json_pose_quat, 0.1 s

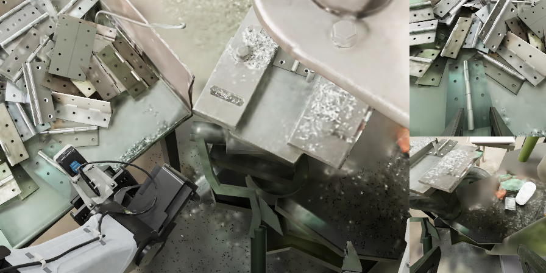R 187 -171 694, 83 3 -56, 4 -100 1, 92. L 269 255 524, 52 71 -48, 82 -58 2, 31. Camera 62 27 1297, 37 6 -93, 16 -99 0
{"right": {"position": [0.187, -0.171, 0.694], "rotation": [0.004, -0.883, -0.022, -0.469], "gripper": 0.092}, "left": {"position": [0.269, 0.255, 0.524], "rotation": [0.226, -0.761, -0.400, -0.459], "gripper": 0.031}}

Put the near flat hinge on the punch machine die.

{"left": {"position": [0.258, 0.261, 0.513], "rotation": [0.245, -0.767, -0.388, -0.448], "gripper": 0.030}}
